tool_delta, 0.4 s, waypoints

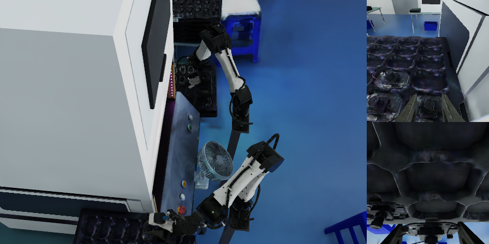R 141 1590 1228, 25 97 -3, 4 2 100, 69. L -116 1192 329, -96 29 4, 4 -2 100, 33. Camera 1431, 0 85 53, 100 0 0

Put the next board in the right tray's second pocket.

R505508512498501501493 L489501511497495502501
